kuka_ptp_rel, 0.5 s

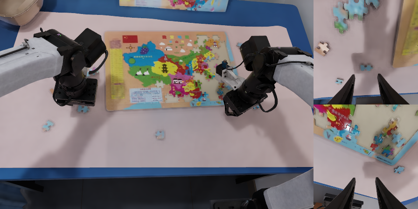R joints 3 98 65 -59 1 -25, 289 -327 57, -2 -1 -100, 47 -88 0, 45. L joints -34 118 88 -60 0 -30, 315 120 39, -1 0 -100, -8 -100 0, 51. Camera 15 0 700, 41 -13 -90, -5 -99 12

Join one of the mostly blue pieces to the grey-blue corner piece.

R: PTP_REL {A1 -9.99, A2 5.05, A3 4.93, A4 0.14, A5 -0.02, A6 5.72}
R: GRIP(45.1)
L: GRIP(50.0)
